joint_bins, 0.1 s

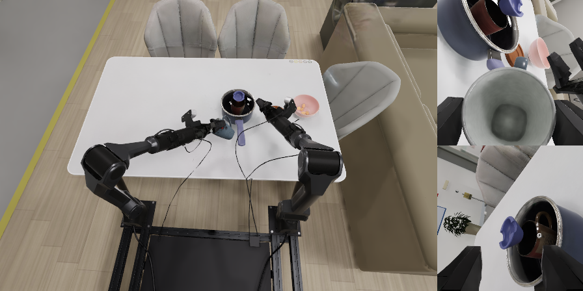R joints -3 94 -41 -49 -44 96, 427 -200 179, 84 48 -25, 0 -47 -88, 45. L joints -34 91 -44 42 -23 -95, 323 -8 164, 56 -71 -42, -15 -58 80, 69. Camera -193 -46 955, 48 3 -88, 4 -100 -1

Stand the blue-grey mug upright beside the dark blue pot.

125 130 124 127 133 125 142 127 129 125 139 134 124 91
